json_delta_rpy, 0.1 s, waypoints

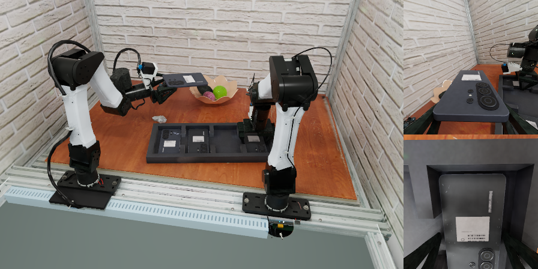R 311 -233 24, 24 4 -97, 17 -98 0, 91. L 369 110 211, 54 -84 9, -81 -54 -22, 78. Camera -601 -174 701, 80 13 -59, 16 -99 0

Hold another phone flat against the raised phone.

{"right": {"position": {"x": -0.1, "y": 0.2, "z": -0.4}, "rotation": {"roll": -0.2, "pitch": 0.1, "yaw": -0.1}, "grip": 0.95}, "left": {"position": {"x": 0.0, "y": 0.0, "z": -0.1}, "rotation": {"roll": -0.3, "pitch": 0.2, "yaw": 0.0}, "grip": 0.41}}
